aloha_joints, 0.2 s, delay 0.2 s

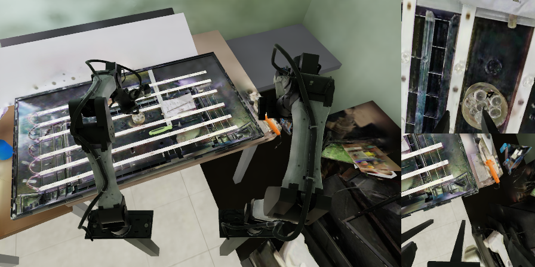R joints -12 78 99 -86 -5 -12, 273 -274 296, 43 0 -90, 2 -100 1, 92. L joints 6 128 105 -57 17 67, 477 236 52, 20 -26 -94, -87 -48 -6, 31. Camera -171 -22 881, 53 -3 -85, -1 -100 2
[0.113, 2.232, 1.831, -0.996, 0.292, 1.161, 0.34, -0.216, 1.367, 1.724, -1.497, -0.082, -0.213, 1.00]

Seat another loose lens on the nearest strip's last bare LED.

[0.116, 2.250, 1.830, -0.992, 0.299, 1.153, 0.35, -0.216, 1.367, 1.724, -1.497, -0.082, -0.213, 1.00]
